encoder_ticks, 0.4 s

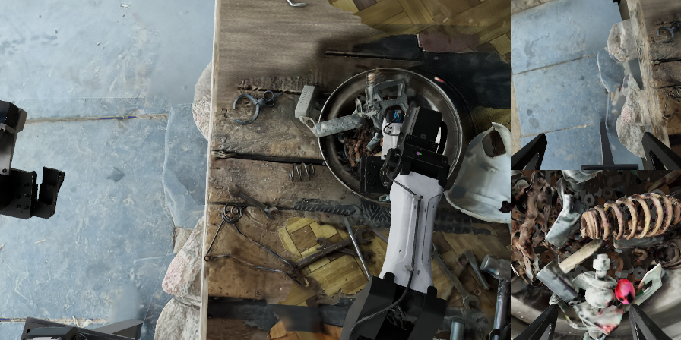R joints -7 120 94 -57 0 -15, 428 -285 63, 13 -2 -99, 14 -99 4, 69. L joints 13 77 97 -83 6 12, 279 277 307, 46 1 -89, -1 -100 -2, 95. Camera 186 -79 1068, 20 4 -98, 19 -98 0
1968,3409,3117,1404,2051,1872,69,2197,2925,3150,1105,2112,2188,95

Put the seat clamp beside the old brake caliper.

1968,3409,3111,1405,2051,1872,28,2197,2925,3150,1105,2112,2188,95
